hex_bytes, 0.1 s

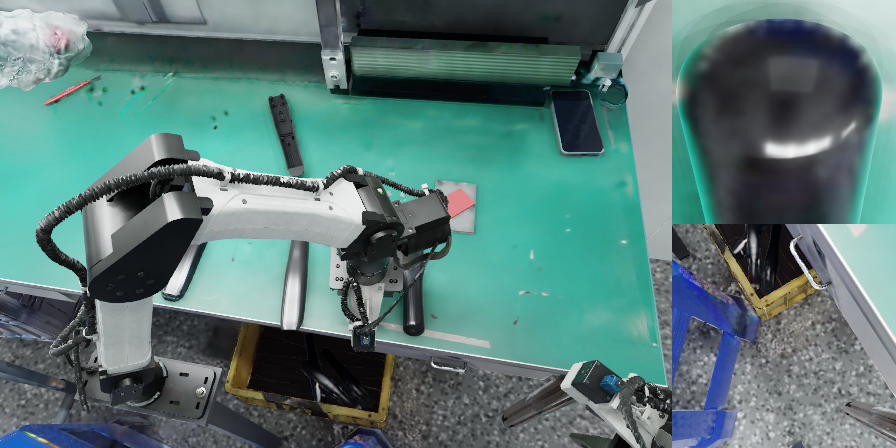R 235 608 74, -42 82 38, 65 -1 76, 36. L -20 694 293, -8 99 10, -100 -8 5, 33. Camera 717, -8 86 51, 100 9 0

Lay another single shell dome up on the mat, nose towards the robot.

8008008008008008009E9800800800800800800FFF
